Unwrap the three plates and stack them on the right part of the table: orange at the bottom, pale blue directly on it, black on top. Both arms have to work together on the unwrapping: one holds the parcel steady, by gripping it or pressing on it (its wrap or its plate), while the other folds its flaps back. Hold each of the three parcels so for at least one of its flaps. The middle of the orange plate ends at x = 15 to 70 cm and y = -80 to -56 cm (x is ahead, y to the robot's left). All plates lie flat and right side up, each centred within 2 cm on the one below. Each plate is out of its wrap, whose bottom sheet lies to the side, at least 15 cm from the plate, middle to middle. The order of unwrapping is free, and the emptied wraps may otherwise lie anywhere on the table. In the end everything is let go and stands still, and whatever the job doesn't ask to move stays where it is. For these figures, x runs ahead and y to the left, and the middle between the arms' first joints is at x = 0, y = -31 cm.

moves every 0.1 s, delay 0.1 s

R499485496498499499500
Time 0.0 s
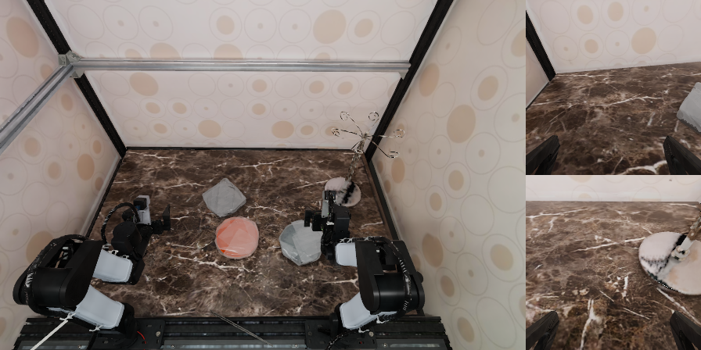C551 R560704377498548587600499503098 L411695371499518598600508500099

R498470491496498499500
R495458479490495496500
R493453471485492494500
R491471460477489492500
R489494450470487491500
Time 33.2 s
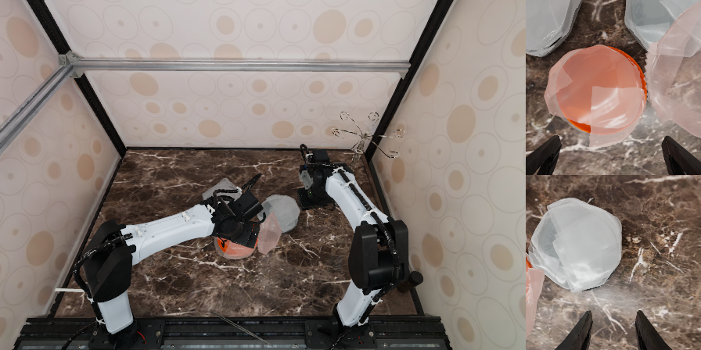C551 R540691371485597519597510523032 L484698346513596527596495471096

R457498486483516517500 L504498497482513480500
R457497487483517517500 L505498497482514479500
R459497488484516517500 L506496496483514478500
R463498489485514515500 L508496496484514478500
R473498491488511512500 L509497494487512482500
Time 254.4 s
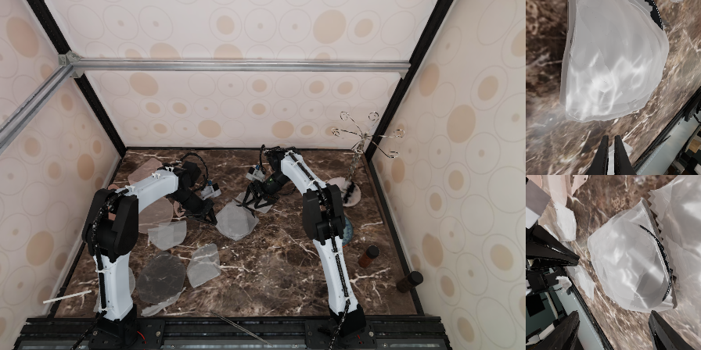C551 R493701375434568469561573530060 L463709360555581480576442472008

R496493496496501507500 L499502500
R497494496496501506500 L499502500
R497492497496501505500
R498492497496501505500
R498494497497501504500
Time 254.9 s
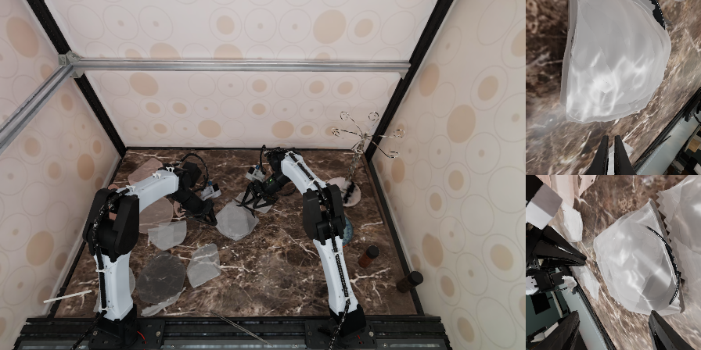C551 R492701375431565469559576529060 L463709360555581480576442473008

R500496497497501503500
R500498497
R500498498
R500498499
hold
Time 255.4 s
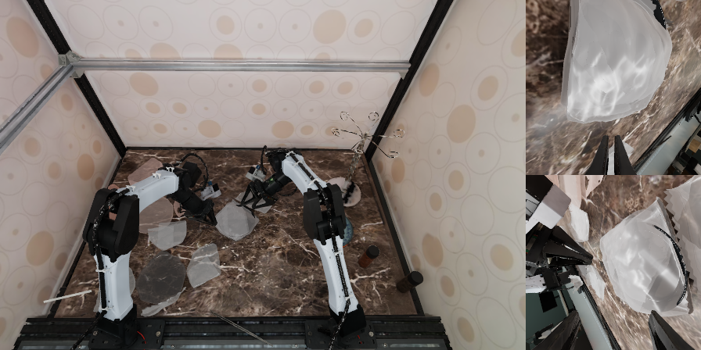C551 R492700375428562468556579526060 L463709360554581480577442473008

hold
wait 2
L497513498
L494523497500499499500
L493525495
L497526498
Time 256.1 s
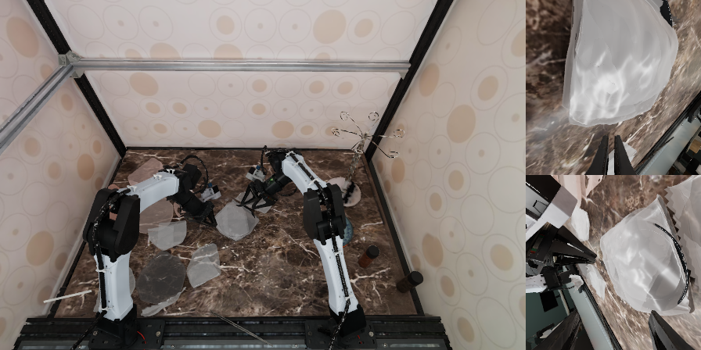C551 R492700374429562467556579525060 L462713358554582479577442473008

L500521503
L500517505
L503513504
L505510504
L505507502
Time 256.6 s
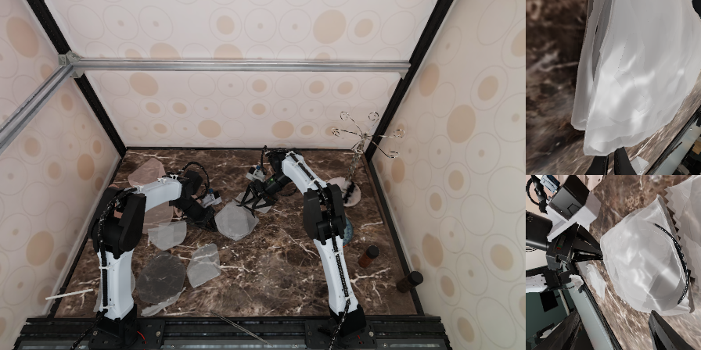C551 R492700374429562467556579525060 L462720358554582479577442473008

L505505503
L506504503
L505505503
L503507503
L501506503
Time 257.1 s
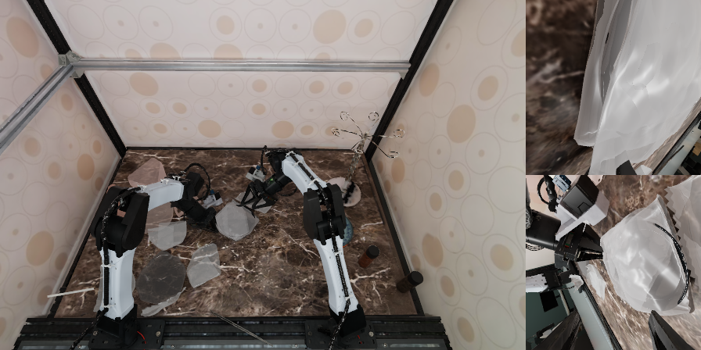C551 R492700374429562467556579525060 L463722359554582479577442474008

L500507504
L500507504
L501507503
L501507503
L501507503
L500507503
L500507503
L500507503
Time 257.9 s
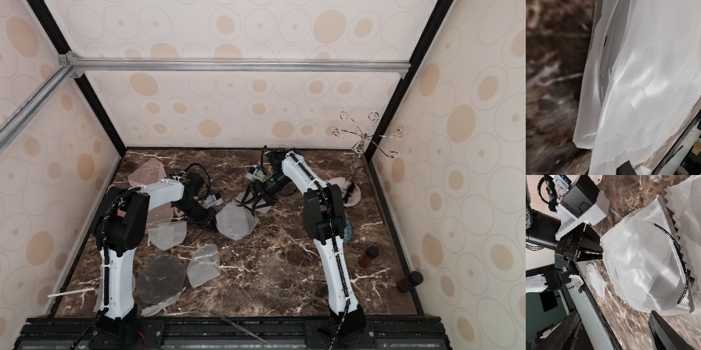C551 R492700374429562467556579525060 L464722359555581479577441474008

L499507502
L499507502
L498507502
L498507502
L498507502
L498507502
R496508499501499499500 L498506502
R493514498 L498506502
R491519498 L498507502
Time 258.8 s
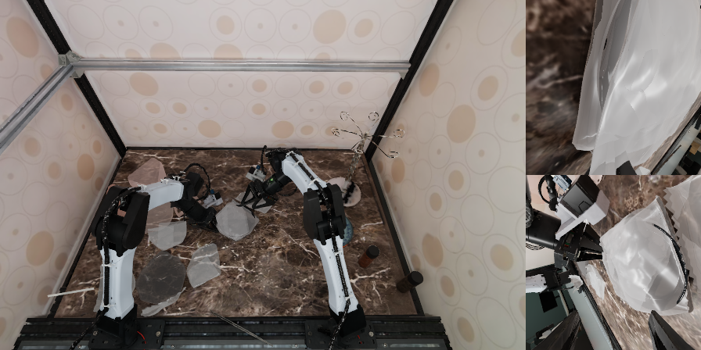C551 R492700375429563468557578526060 L464722359556580479576440475008

R492520496 L498506502
R493520496 L498506502
R496518498 L498507502
R498518499 L498506502
R498519498 L498506502
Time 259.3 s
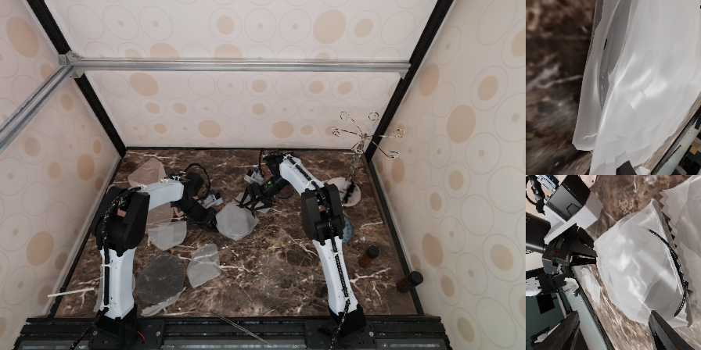C551 R490704375429563469557578527060 L464722359556580479576440475008

R499519497 L498507502
R499519497 L498507502
R499520497 L498506502
R499518497 L498507502
R499517496 L498507502
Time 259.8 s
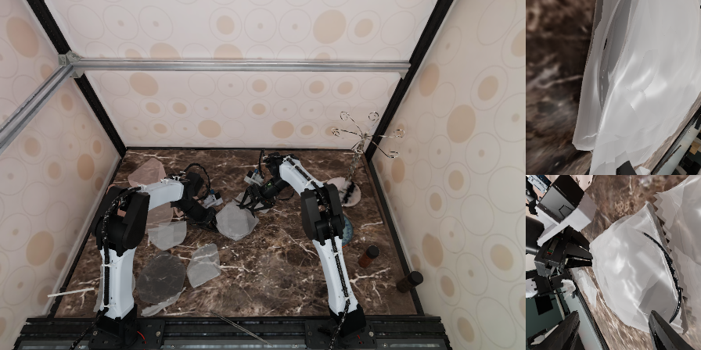C551 R490706375429563469557578528060 L464722359556580479576440475008

R499516496497499499500 L498507502
R499516495497499499500 L498507502
R499516495497499499500 L498507502
R499516495497499499500 L498507502
R500515495497499499500 L498506502
R499512496 L498507502
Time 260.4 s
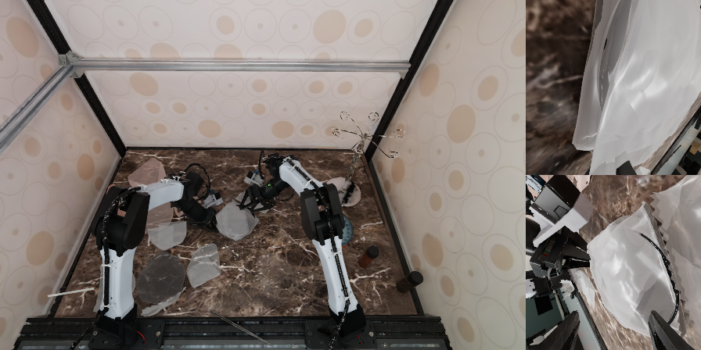C551 R490708375429563469557578527060 L464722359556580479576440475008

R499506498 L498506502
R499502499 L498507502
R499502499 L498506502
L498507502
L498507502
L498506502
L498506502
L498507502
L498507502
R498501499 L498506502
R496502498 L498507502
R492501496 L498507502
R490502495 L498507502
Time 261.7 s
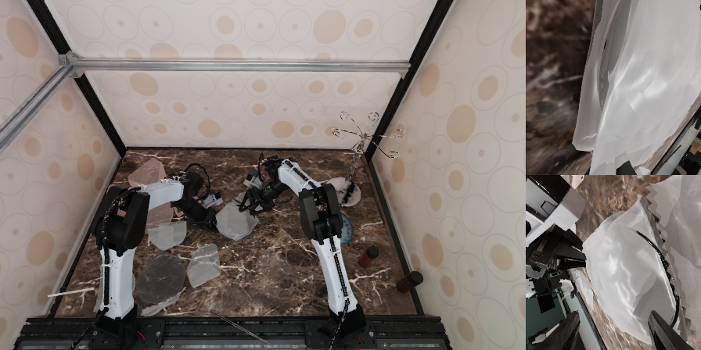C551 R489710374428562468556579527060 L464722359556580479576440475008

R490502495 L498506502
R490502494 L498506502
R491502494499501497500 L498506502
R490502493499501497500 L498507502
R488502492499500497500 L498507502
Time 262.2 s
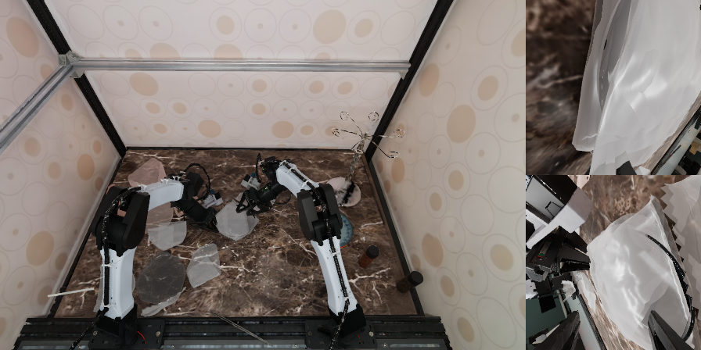C551 R487710373427561468555579526060 L464722359556580479576440475008

R489501492499499497500 L498506502
R489501492499499497500 L498506502
R490500492 L498507502
R490500492 L498507502
R490500492 L498507502
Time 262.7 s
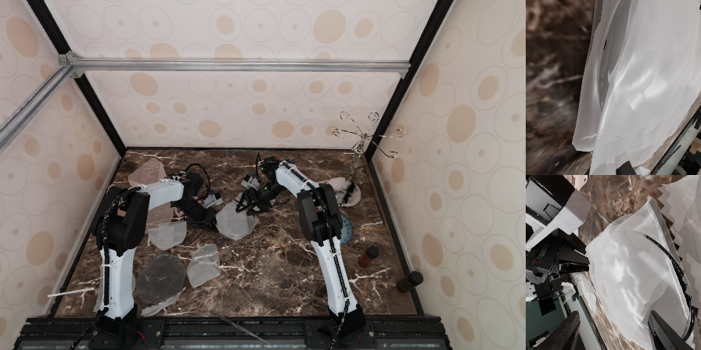C551 R486710373428562469556579526060 L464722359556580479576440475008

R490500492 L498506502
R490500492 L498506502
R490500492 L498507502
R490500492 L498506502
R490500492 L498506502
R490500492 L498507502
R490500492 L498507502
R490500492 L498507502
R490500492 L498506502
R490500492 L498506502
R490496491 L498506502
R489491490 L498507502
R489487489 L498506502
R488482489 L498506502
R487477488 L498506502
R486473487 L498506502
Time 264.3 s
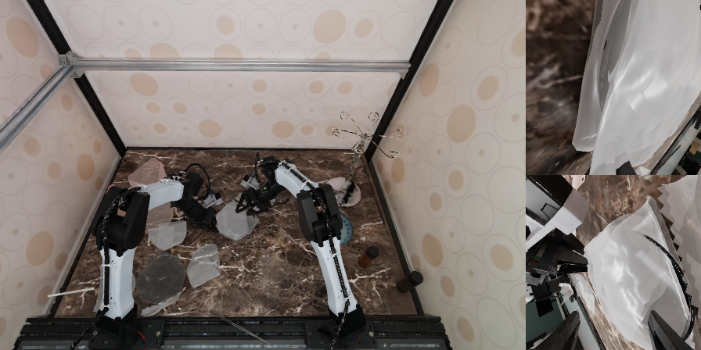C551 R486710373429564469558577527060 L464722359556580479576440475008

R486473487 L498506502
R487473487498499503500 L498506502
R487473487497499503500 L498507502
R487473487497499504500 L498506502
R487473487497499504500 L498506502
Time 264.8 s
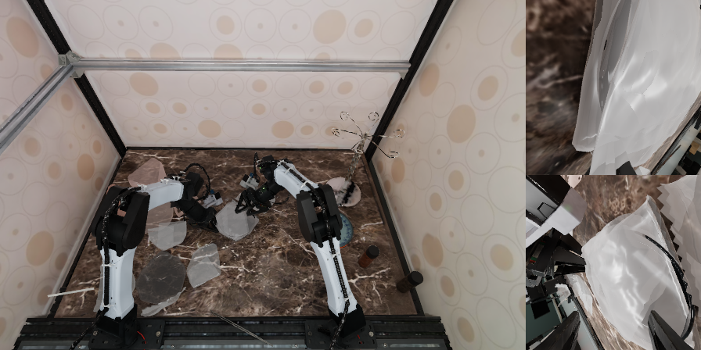C551 R486710373431566470560575528060 L464722359556580479576440475008

R487473487497499504500 L498507502
R487473488497499505500 L498506502
R488476490498498506500 L499506502
R488479492498498506500 L499506502
R488480494499498507500 L500506502
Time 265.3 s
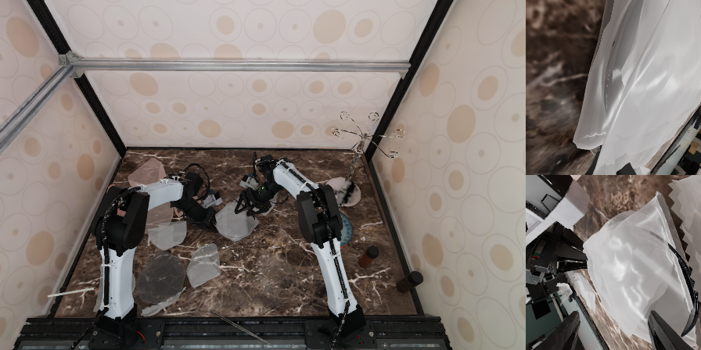C551 R486708371433567469562574526060 L463722359556580479576440475008

R487480495500498507500 L500506502
R487480496500498507500 L500506502
R487480496500498507500 L500506502
R487481496500499507500 L500506502
R487483497501499507500 L500506502
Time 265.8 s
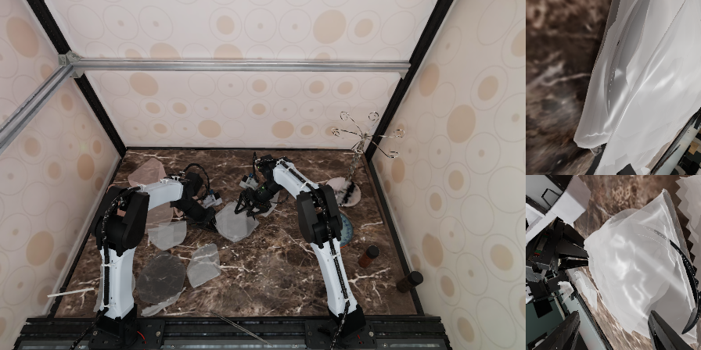C551 R486707371433567468563574525060 L463722359556580479576440475008

R488483498501499508500 L500506502
R488484498501499508500 L500506502
R488484498501498508500 L500506502
R488484498501498508500 L500506502
R488484498501499508500 L500506502
R488484498501499508500 L500506502
R488484498501499508500 L500506502
R488484498501498508500 L500506502
R488484498501498508500 L500506502
R497484502501499508500 L500506502
R505484506501499508500 L500506502
R511484508501498508500 L500506502
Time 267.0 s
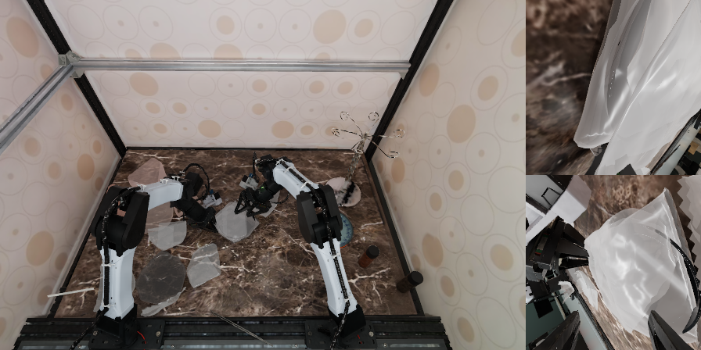C551 R486707370434567467563574525060 L463722359556580479576440475008

R511484510502499508500 L500506502
R509494513502500507500 L500506502
R509505513502501504500 L500506502
R508510514502502503500 L500506502
R508513515501502503500 L500506502
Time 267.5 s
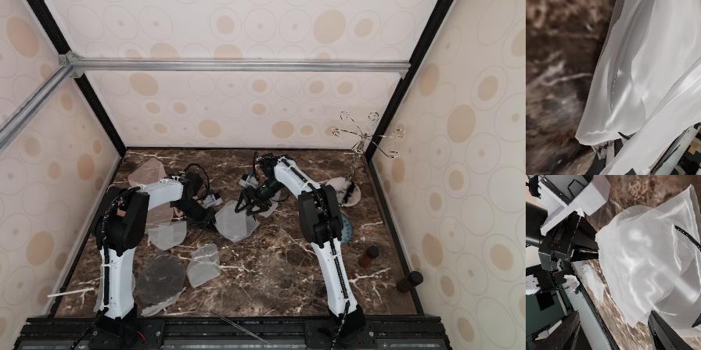C551 R486703369432564465558577527060 L463722359556580479576440475008

R507516516501502502500 L500506502
R507516516501502502500 L500507502
R507517515502502502500 L500506502
R506516515503502503500 L500506502
R506515514503502503500 L500506502
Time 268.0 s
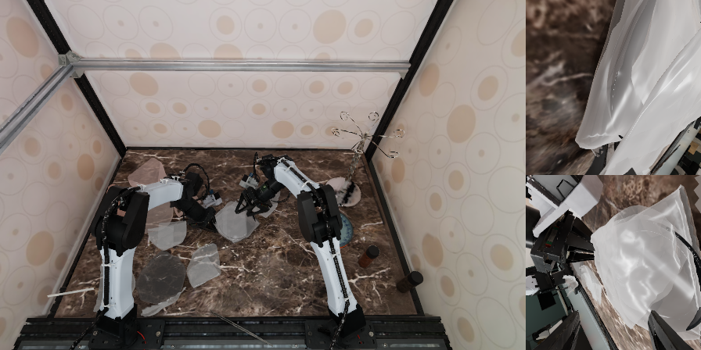C551 R487705370432564465558577526060 L463722359556580479576440475008

R506515513502502502500 L500507502
R506513512501502502500 L500506502
R507512512501502502500 L500507502
R507512512501502502500 L500506502
R507512512501502502500 L500506502
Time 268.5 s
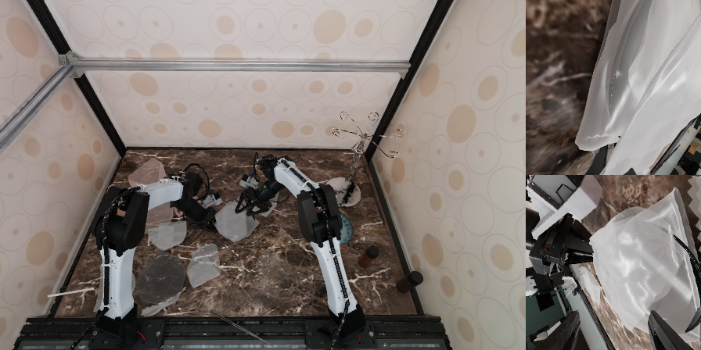C551 R486706371431564466558577527060 L463722359556580479576440475008

R506511510 L500506502
R506507508 L500506502
R506503505 L500506502
R505502503 L500506502
R504502501 L500506502
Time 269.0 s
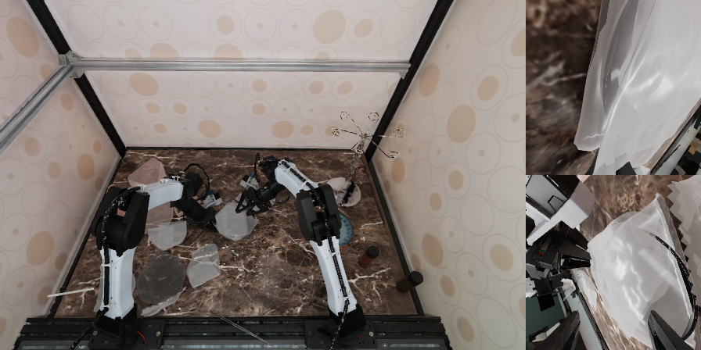C551 R486709373429562467555579528060 L463722359556580479576440475008

R504502501 L500506502
R504501500 L500507502
R503501500 L500506502
R503501499 L500506502
R502501499 L500506502
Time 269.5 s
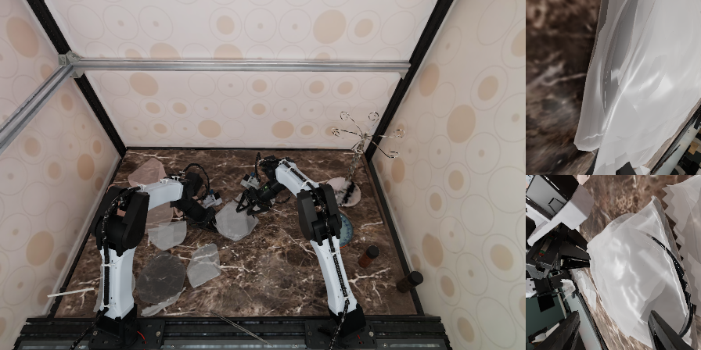C551 R487709373429562467556579527060 L463722359556580479576440475008

R502501499 L500506502
R502501499 L500506502
R502501499 L500507502
L500506502
R498501498 L500506502
R494500497 L500506502
R492500497 L500506502
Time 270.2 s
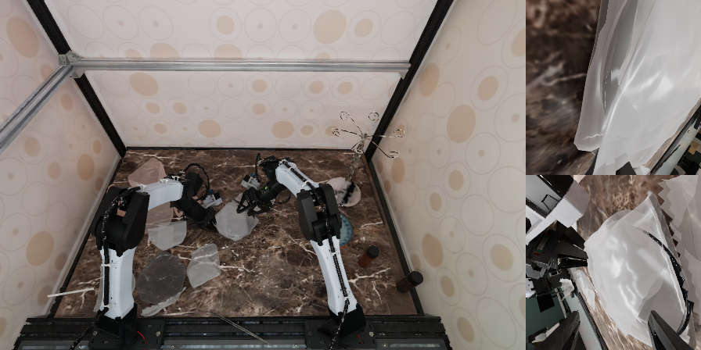C551 R487709372430563466557578527060 L463722359556580479576440475008

R490498498 L500506502
R489498497 L500506502
R486499496 L500506502
R487499496 L500506502
R488499496 L500506502
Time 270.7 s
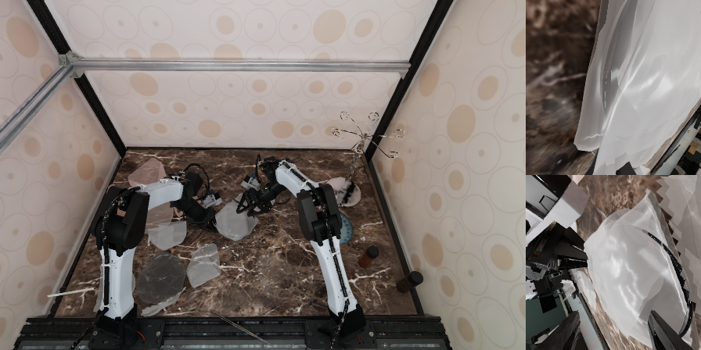C551 R487710372429562467557578525060 L463722359556580479576440475008

R491499497 L500506502
R492499498 L500506502
R493499498 L500506502
R494499498 L500507502
R496499498 L500507502
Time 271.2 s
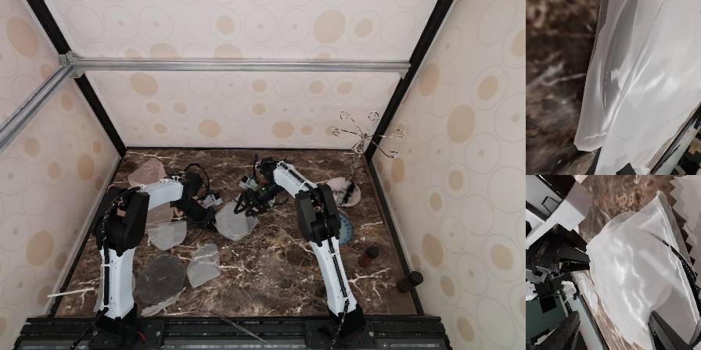C551 R485710372429562467557578526060 L463722359556580479576440475008

R497499499 L500506502
R498499499 L500506502
R498499499 L500506502
R498499499 L500506502
R498499499 L500506502
R498499499 L500506502
R498499499 L500506502
R498499499 L500506502
R499499500 L500506502
R499499500 L500506502
L500506502
L500507502
L500506502
R495499498 L500506502
R493498496 L500506502
R490498494 L500507502
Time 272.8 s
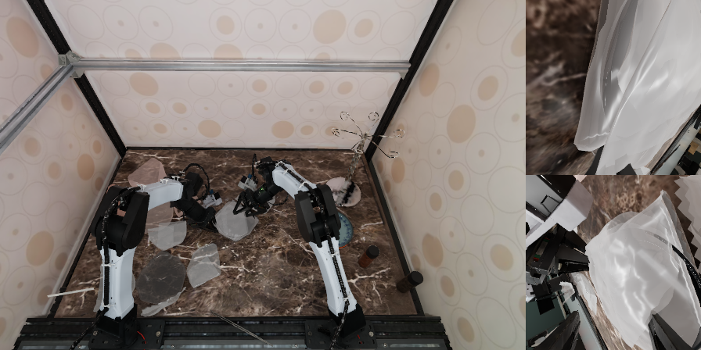C551 R484710372430563468558577526060 L463722359556580479576440475008

R490498493 L500506502
R491494493 L500506502
R492488492 L500507502
R493489492 L500506502
R492489493499499503500 L500506502
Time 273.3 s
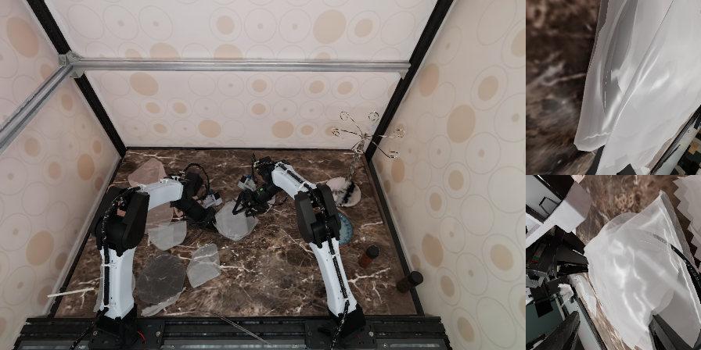C551 R484710371431565469559576526060 L463722359556580479576440475008

R492489493499499503500 L500506502
R492489493499499503500 L500506502
R493489493499499503500 L500506502
R493488493499499504500 L500506502
R495489496499500503500 L500506502
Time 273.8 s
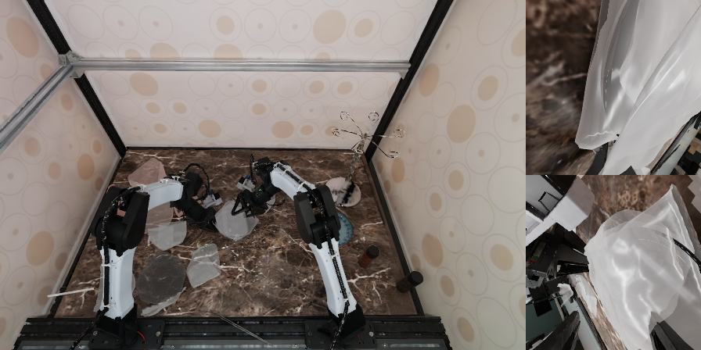C551 R482710369431565467559576527060 L463722359556580479576440475008

R505490506500502502500 L500506502
R510492512501504501500 L500506502
R511496512501504500500 L500506501
R507497508 L500506501
R502499503 L500506501
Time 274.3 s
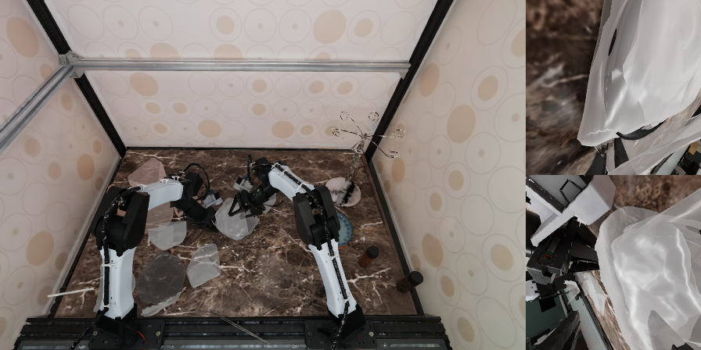C551 R481707369429562467556578526060 L463722359557580479576440475008

L500506501
L500506502
L500506501
L500499500
L499493498
L495484496
L491476494
L491463494
L493451494
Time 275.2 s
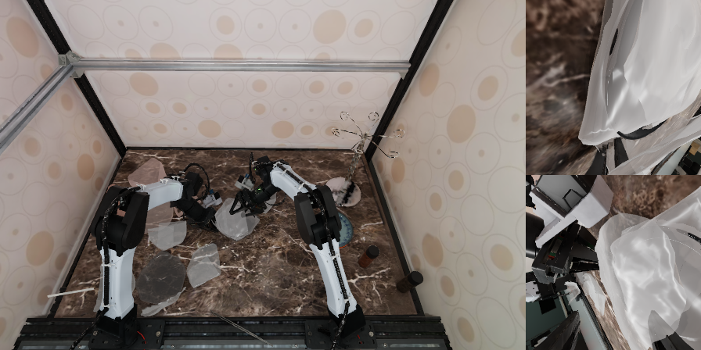C551 R482707370429562468556578526060 L463721359555581479577441475008

R500495498 L495438494
R501488496 L495431496503500499500
R501487496 L495442493
R498483493 L489444489503499501500
R495480491 L484445486503497503500
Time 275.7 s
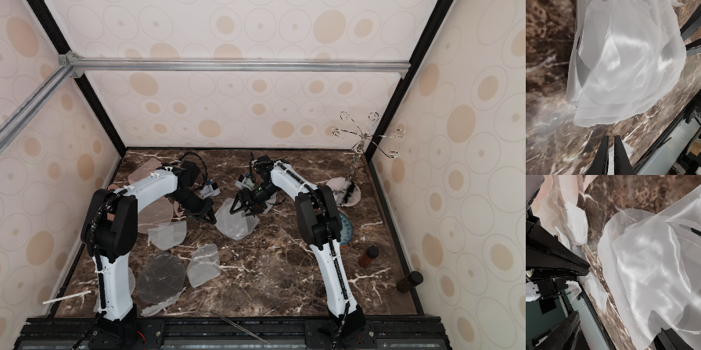C551 R482704369429563468557578526060 L462707360554582482577443472008

R492479488 L481439486505496504500
R494485490 L485447490505496502500
R490482484 L476446488508493505500
R486478478 L465447483511490508500
R480478469 L456450479513488511500
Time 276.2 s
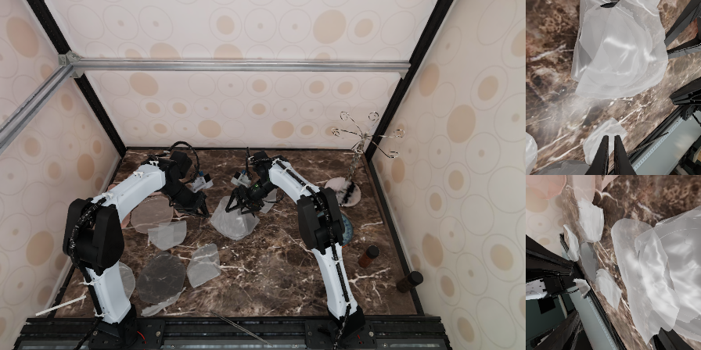C551 R478695365429563468557578527060 L456692359550587493582451471008

R476481464 L453456477515487512500
R482490473 L464472480510489510500
R482500476 L465484482509489510500
R480506476 L465489485510489510500
R484509480 L470489487510491508500
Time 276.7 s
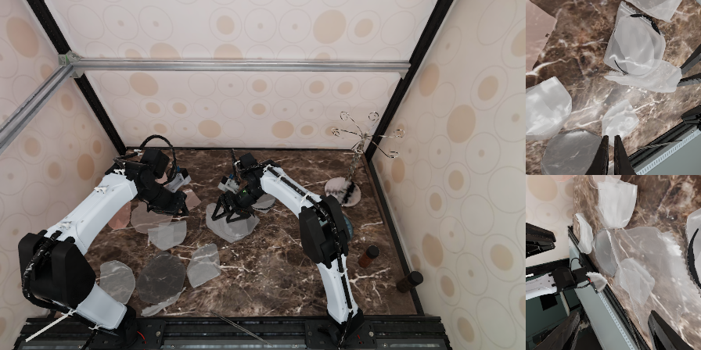C551 R470688351430563466557578527060 L442683353537592511591467476008

R479510477 L480485493509494505500
R478513477 L490486498506496502500
R482514482 L495490497504497500500
R481518484 L496491496503498499500
R480521486502502502500 L496491495502498499500
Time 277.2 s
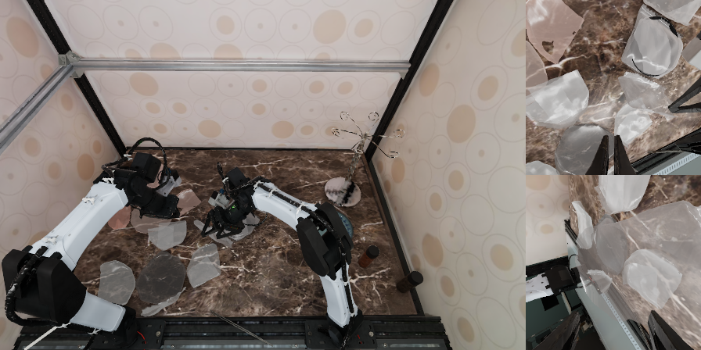C551 R463692340431563465558577526060 L438682352532593518593473478008

R483525487502502502500 L496490494
R484525488502502502500 L497491494
R491510500503502502500 L498493495
R498497509503502502500 L499498495
R500493511503502502500 L500501496
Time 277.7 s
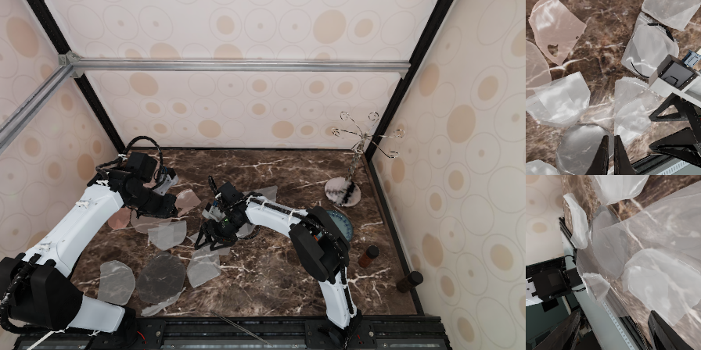C551 R459699334431563465558577525060 L437679352532592522594473478008

R501489510503501502500 L500502497
R503487510502501502500
R505487510
R505487509
R505489506
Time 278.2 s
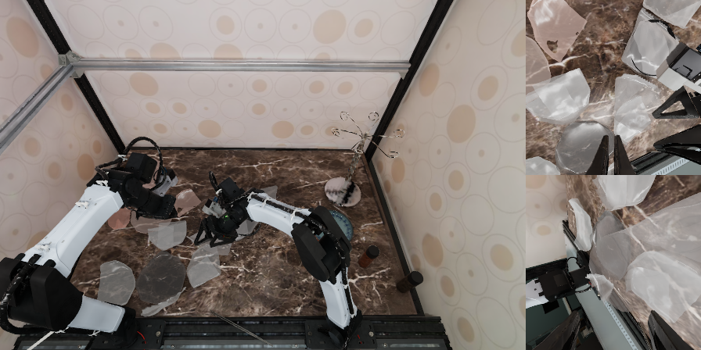C551 R459695336431563466558577525060 L437679351532593520594472479008

R504489505502499502500
R504489505502499502500
R503490506503499502500
R502492505503499502500
R501495504503499502500
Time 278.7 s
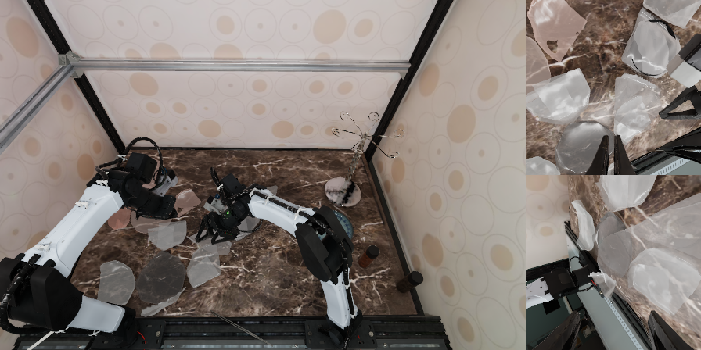C551 R460692337431564466559577524060 L437679351532593520594472479008

R501497504502499502500
R501498505503499503500
R500497505503499503500
R500497504503499503500
R499498503502499502500
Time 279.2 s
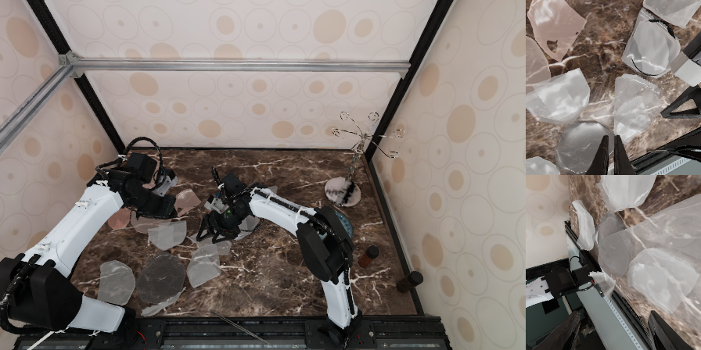C551 R461692338431564467559577525060 L437679351532593520594472479008

R498498501
R498499501
hold
hold
hold
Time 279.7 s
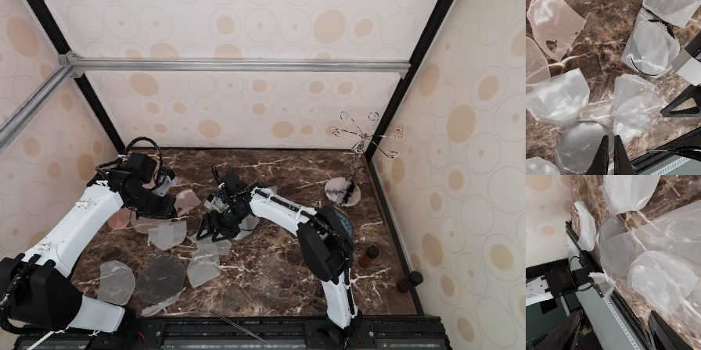C551 R460691338430563467557577527060 L437679351532593520594472479008

hold
hold
hold
hold
R509502510499502501535
R518502521499504502535
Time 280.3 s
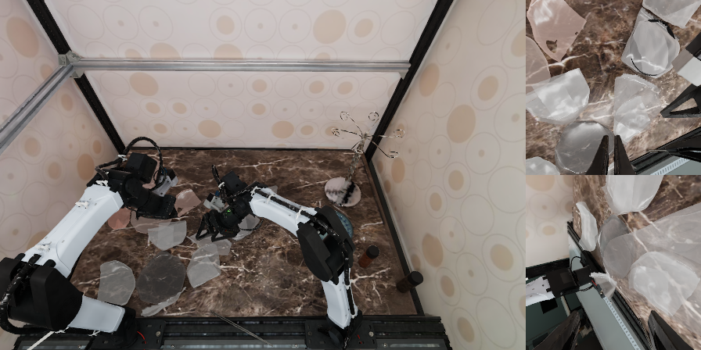C551 R460690338430563467557578527067 L437679351532593520594472479008

R526503530498505503519
R530504533498505503500
R528506527497504503500
R527508525497503503500
R526511525496503503500
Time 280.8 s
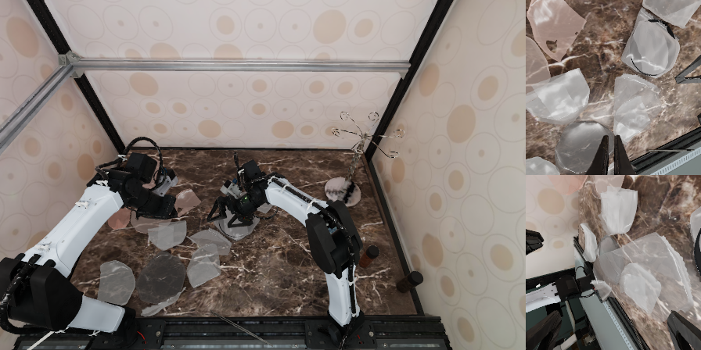C551 R471688352423559475554581522094 L437679351532593520594472479008

R526513525495503502500
R527516526494503502500
R527517526494503502500
R526517524494502502500
R525517522494502502500
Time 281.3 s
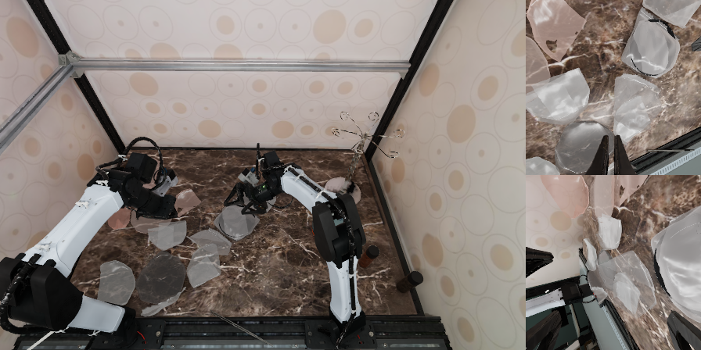C551 R483689368418554482551584518094 L437679351532593520594472479008

R522517518493502502500
R519518514493502502500
R515517510493501501500
R510516505493500501500
R508517503494500501500
